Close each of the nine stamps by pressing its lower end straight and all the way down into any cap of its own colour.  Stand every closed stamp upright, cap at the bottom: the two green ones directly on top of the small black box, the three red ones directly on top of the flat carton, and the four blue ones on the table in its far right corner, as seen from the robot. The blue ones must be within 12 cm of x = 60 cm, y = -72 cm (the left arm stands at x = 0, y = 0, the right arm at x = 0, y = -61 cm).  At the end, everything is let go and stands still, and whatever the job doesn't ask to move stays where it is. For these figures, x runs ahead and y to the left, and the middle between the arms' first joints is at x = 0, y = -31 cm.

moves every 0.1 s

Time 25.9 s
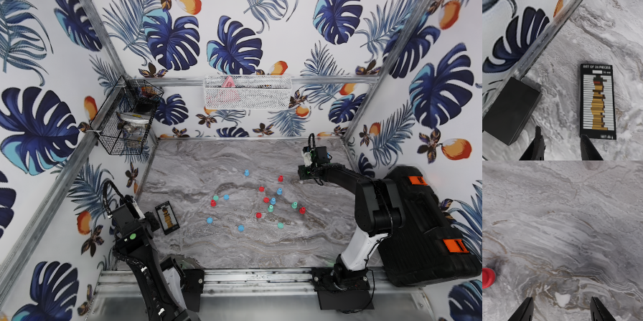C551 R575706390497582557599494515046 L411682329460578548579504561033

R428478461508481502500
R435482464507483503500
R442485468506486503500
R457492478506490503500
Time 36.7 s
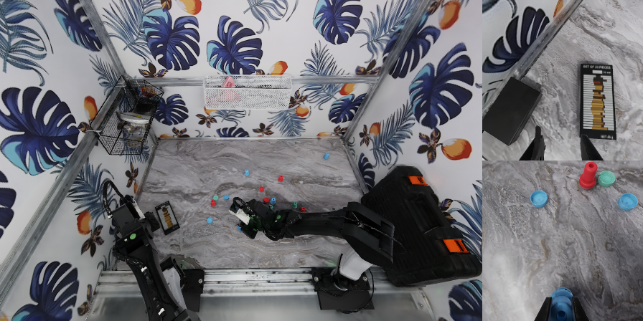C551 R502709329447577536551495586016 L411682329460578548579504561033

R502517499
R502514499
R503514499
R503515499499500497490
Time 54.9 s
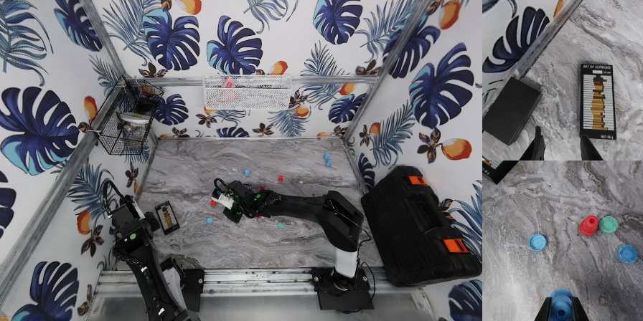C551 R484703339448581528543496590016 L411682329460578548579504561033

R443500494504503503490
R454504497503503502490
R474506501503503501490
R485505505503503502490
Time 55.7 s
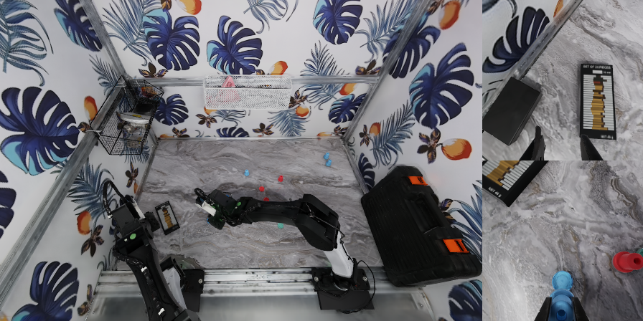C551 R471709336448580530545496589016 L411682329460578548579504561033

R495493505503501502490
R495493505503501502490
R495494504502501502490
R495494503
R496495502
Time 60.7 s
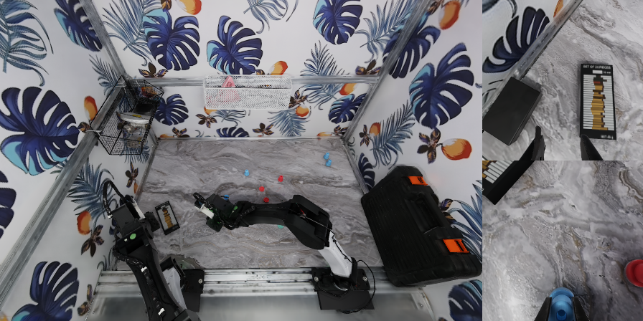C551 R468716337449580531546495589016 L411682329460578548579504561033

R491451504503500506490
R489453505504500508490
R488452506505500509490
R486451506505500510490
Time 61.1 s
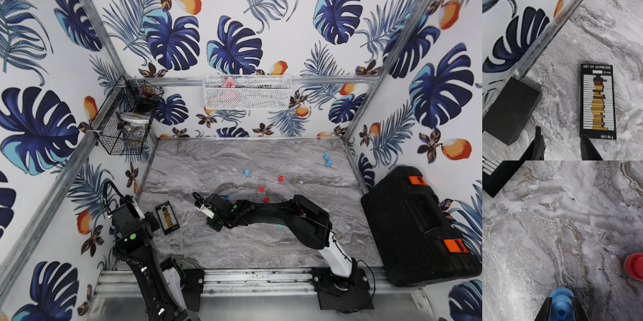C551 R469716337451582530545494589016 L411682329460578548579504561033

R486451507505500511490
R486453506505500511490
R489461504504500509490
R497476507503501506490
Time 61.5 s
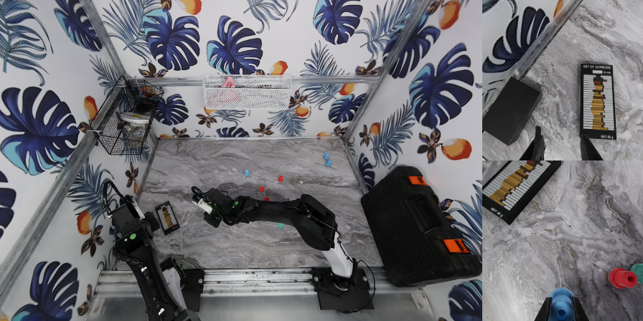C551 R466705339445576533546495589016 L411682329460578548579504561033

R506493509501502502490
R523504520500506500490
R537508530499509499490
R556509545499514498490
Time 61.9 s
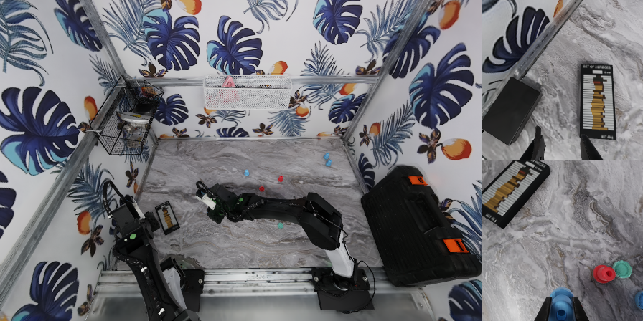C551 R471702344445575537551495586016 L411682329460578548579504561033

R565506555499517499490
R568505556499518500490
R568506555499518500490
R566507553499518500490
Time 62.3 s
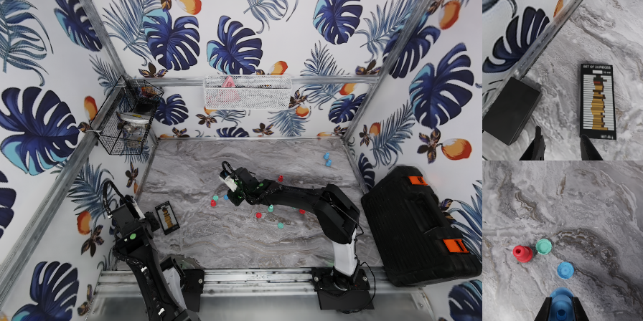C551 R493701363454575547567495574016 L411682329460578548579504561033

R566509551498517499490
R567509550498517499490
R567510549497517499490
R569511546497516499490
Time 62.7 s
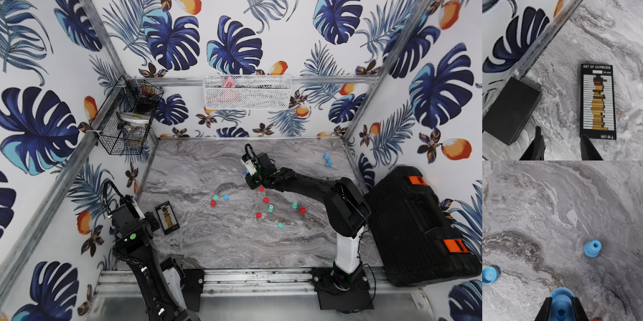C551 R514700382465575556582495557016 L411682329460578548579504561033

R569511544496516499490
R571510540496516499490
R571509538496515499490
R572509535496515499490
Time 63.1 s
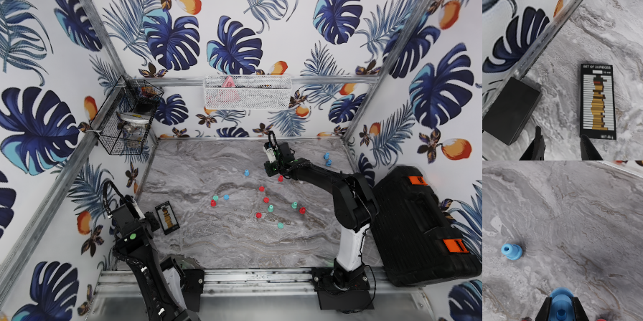C551 R537698398478575563592495538016 L411682329460578548579504561033

R573511532496514499490
R575514529495514499490
R575518527494514499490
R575522528493514499490
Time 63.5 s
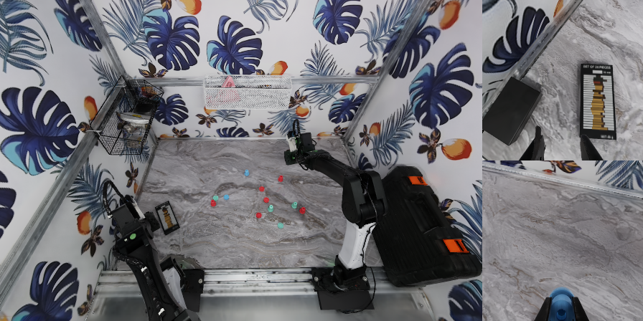C551 R563694410492573568598494518016 L411682329460578548579504561033

R574527528492514499490
R574531526491514500490
R574532525490514500490
R571534524491514501490
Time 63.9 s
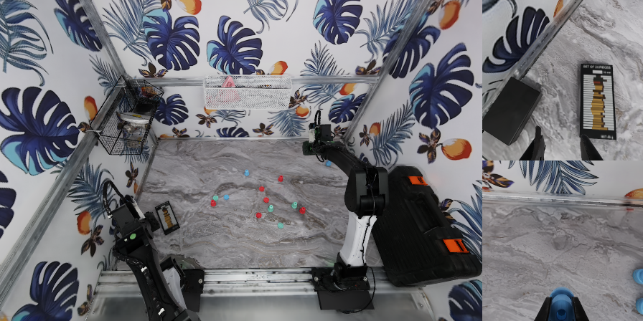C551 R588693422505573568600494499016 L411682329460578548579504561033

R567538523491513501490
R553552516491511501490
R541564510490509502490
R523571502490505502490
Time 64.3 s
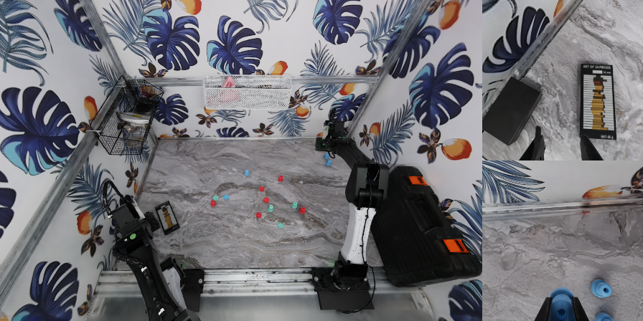C551 R606699429513575565599494487016 L411682329460578548579504561033

R511569500492503502490
R503555500495501501490
R502546500497501501490
R501543497496501501490
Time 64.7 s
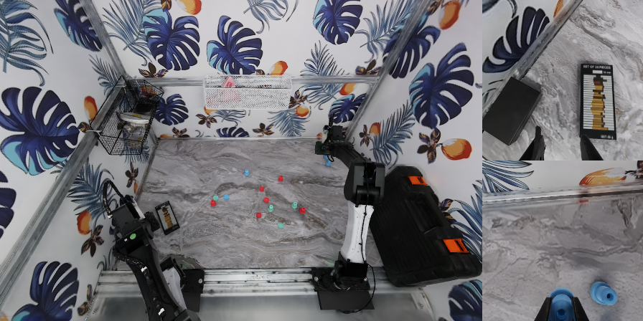C551 R607706430514575564599494486016 L411682329460578548579504561033

R501544496495501501490
R501544494494501502490
R501543493493501502490
R501542492493501501490
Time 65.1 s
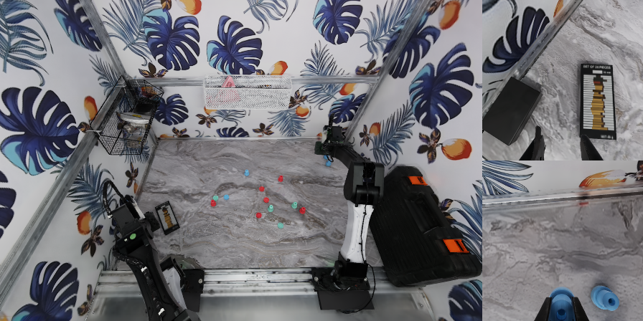C551 R607706431514575565599494485016 L411682329460578548579504561033

R501541492493500501490
R501541492493500501490
R501541492493500501490
R500538491493500501490
R499525493495500501490
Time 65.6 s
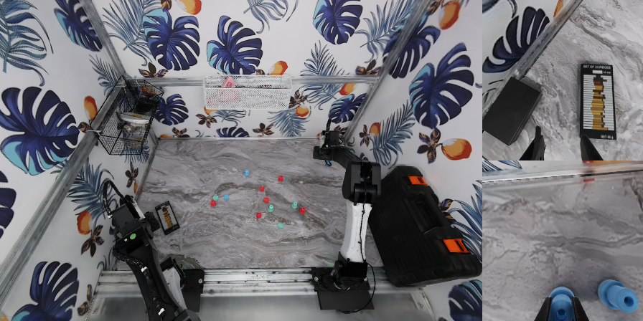C551 R607716429513578561599494486016 L411682329460578548579504561033

R499507498
hold
hold
R500499500500500501532
R500499500500500501532
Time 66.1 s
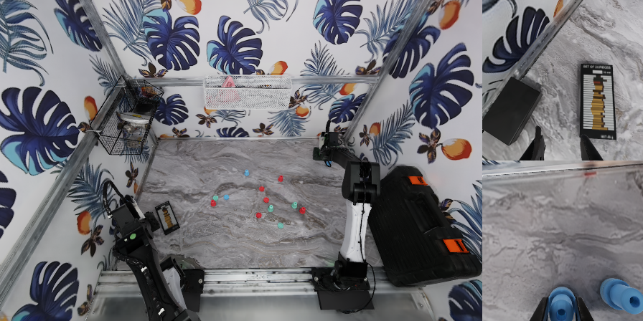C551 R607717429513579560599494486034 L411682329460578548579504561033

R500499500500500500525
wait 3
R500498500
R500497500
R500490500
R500484500
R500467500
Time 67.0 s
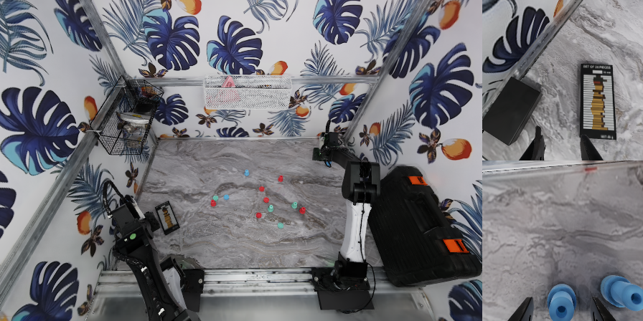C551 R607717428513580559599494486046 L411682329460578548579504561033

R500448502
R490437502503497500500
R479432498504495500500
R458440490504491500500
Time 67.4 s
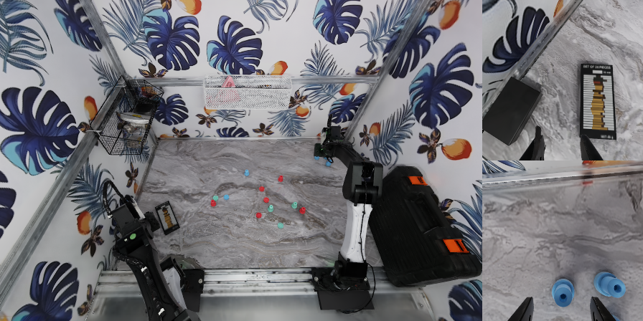C551 R606708427512581558599494487046 L411682329460578548579504561033

R437450485504487500500
R419465481503483500500
R412480476502482500500
R413488475502482500500
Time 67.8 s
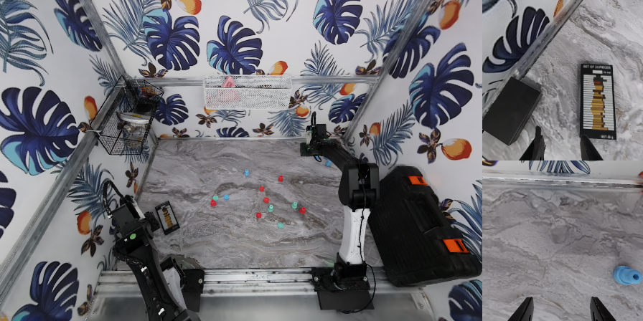C551 R581702421502581559600494504046 L411682329460578548579504561033

R416487477503483500500
R418481481506483500500
R418476484507483501500
R418475484508483502500
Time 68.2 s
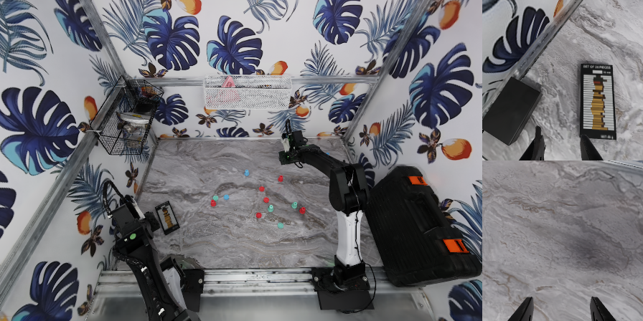C551 R554705412491582556597495524046 L411682329460578548579504561033

R418476483507484502500
R418478483507484502500
R418480483506484502500
R425484488506486502500
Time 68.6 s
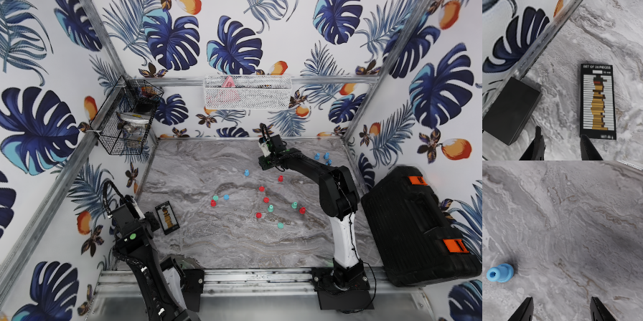C551 R527702405478580556590495542046 L411682329460578548579504561033

R433494490504488502500
R451509491501491500500
R463517493500493500500
R479515498501496500500
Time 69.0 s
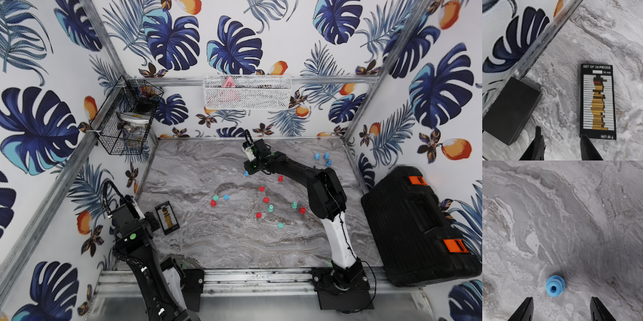C551 R512706400473580553585495552046 L411682329460578548579504561033

R488509503
R492499506504499502500
R494496505504499502500
R495497503
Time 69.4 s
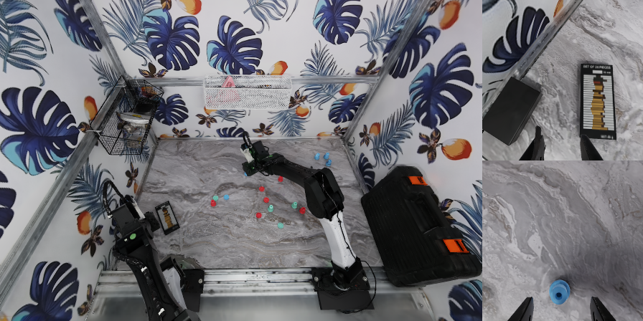C551 R510707401472579554585495552046 L411682329460578548579504561033

R496498502
R497499501
R497500501
R497500501
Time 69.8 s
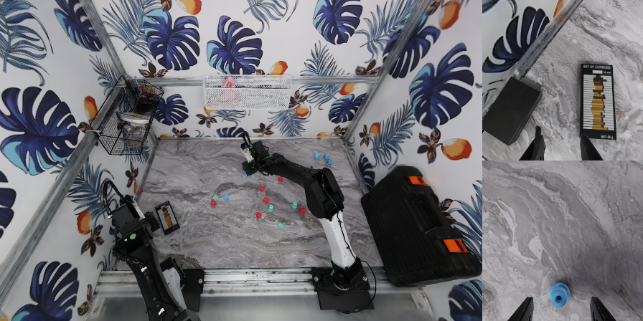C551 R510707401471578555585495552046 L411682329460578548579504561033

R498501500
R498502499
R499502499
R499502499
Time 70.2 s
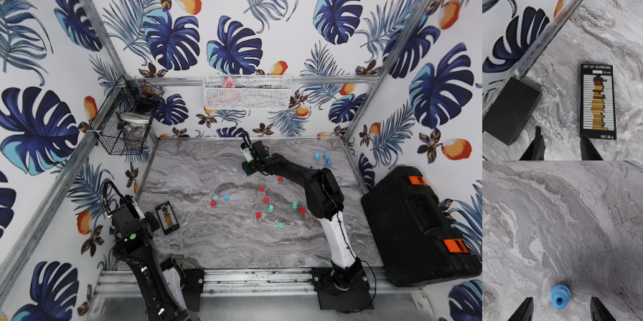C551 R510706402470578555585495552046 L411682329460578548579504561033

R500502499
R500502499
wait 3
R500504499499500500486
R500507499499500500486
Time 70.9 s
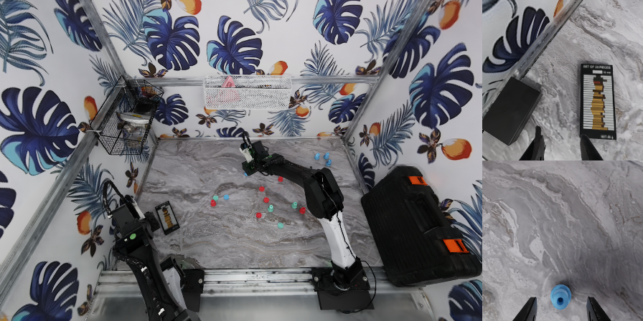C551 R509707401471578555585495553037 L411682329460578548579504561033

R499516499499500500492
R499522500
R499523500
R499521501
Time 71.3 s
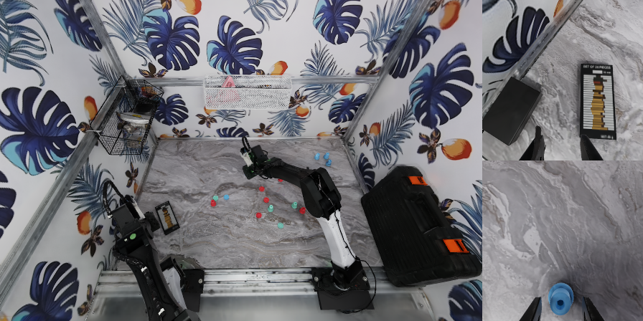C551 R510715400472580553585495553033 L411682329460578548579504561033

R498511503
R497504504503501502500
R497498504503501502500
R497496503
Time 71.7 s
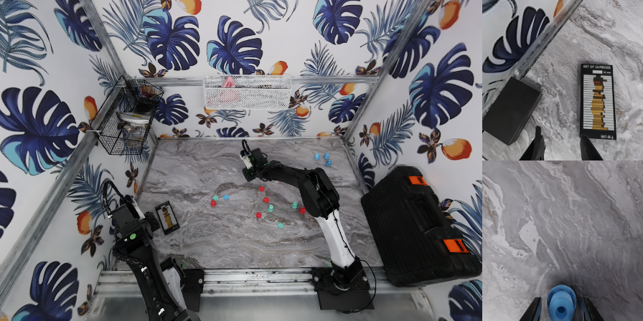C551 R510718400471579554585495553033 L411682329460578548579504561033

R498496503
R499496503
R499496503
R500497502
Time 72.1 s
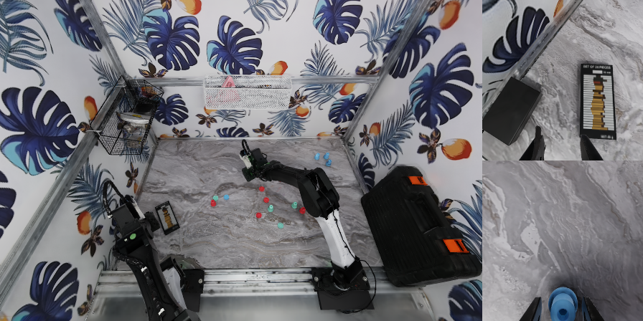C551 R509718401471579554584495553033 L411682329460578548579504561033

R500497502
R500497502
R500498502
R500498501
R500498501
R500498501
R500498501
R500498501
R500498501
R500498501
R500498501
R500498501
R500498501
R500498501
R500498501
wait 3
R500498501
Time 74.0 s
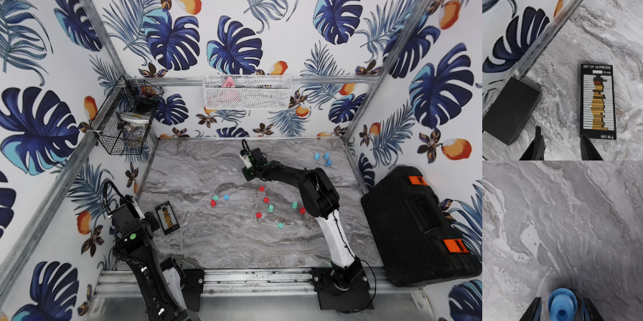C551 R509718401471579555585495553033 L411682329460578548579504561033

R500498501500500500466
R500498501500500500466
R500499501500500500484
R500500500500500500484
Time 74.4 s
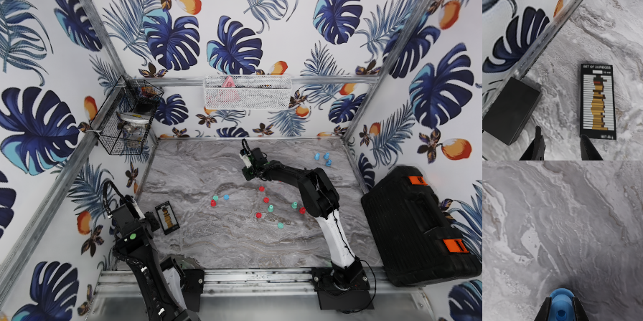C551 R509717401471578555585495553016 L411682329460578548579504561033

R501501499499500499484
hold
hold
R501495499
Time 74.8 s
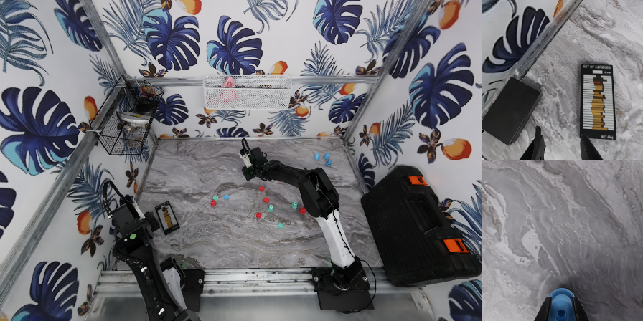C551 R509717401471578555585495553016 L411682329460578548579504561033

R501488499
R498479495500499500490
R495472492500498500490
R486469476500494500490
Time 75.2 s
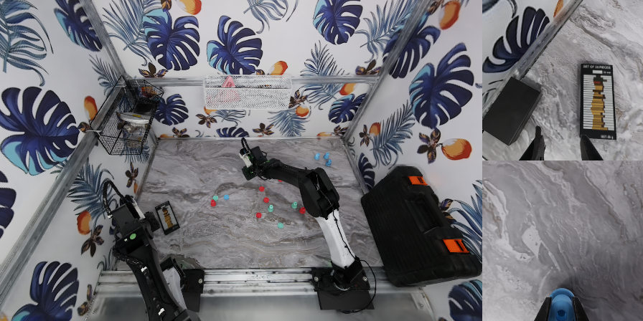C551 R509716400472580553585495553016 L411682329460578548579504561033

R474462463502491501490
R460459445503486502490
R453466431503483502490
R455479430501483501490
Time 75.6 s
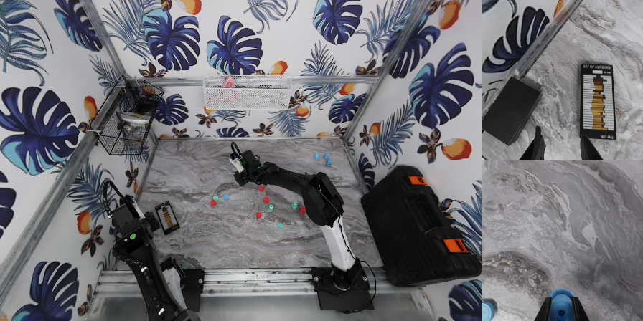C551 R497707384464579549577495564016 L411682329460578548579504561033

R460487435501484501490
R471493451501488501490
R479496462502491502490
R487496480502494503490
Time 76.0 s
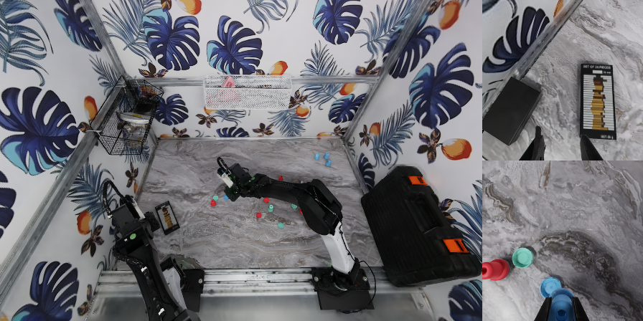C551 R488709368460581543568495573016 L411682329460578548579504561033

R493496490503497503490
R497492498503498504490
R498492499503499503490
R499492498502499502490
